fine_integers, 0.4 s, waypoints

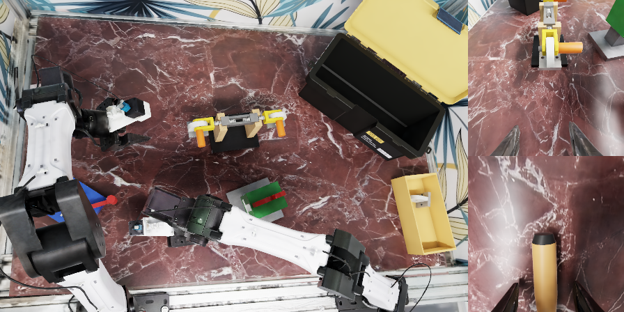R 187 194 18, -3 24 -97, 100 9 -1, 54. L 404 265 109, 14 -81 -57, -99 -16 -2, 51. Camera 153 197 857, 23 -18 -96, -4 -98 17
18699,19415,1823,-19898,-21705,-2409,5412,40360,26456,10889,17871,-15439,9500,5074

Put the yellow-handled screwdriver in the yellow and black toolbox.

18646,19352,1429,-19928,-21724,-2304,5060,40358,26455,10889,17861,-15423,9502,5031
